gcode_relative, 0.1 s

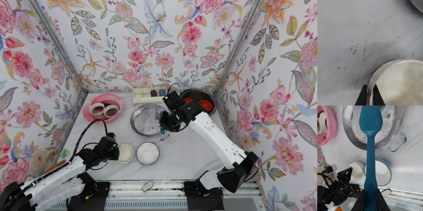R 241 -89 265, 24 41 -88, -22 -86 -46, 19. L 191 189 54, 46 -20 -86, -9 -98 18, 9. Camera -125 -64 872, 64 0 -77, -1 -100 0

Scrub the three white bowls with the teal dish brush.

T1 G91 G1 X0.0 Y0.0 Z0.0 A0.0 B0.0 C0.0 S0.0
T2 G91 G1 X0.0 Y0.0 Z0.0 A0.0 B0.0 C0.0 S0.0
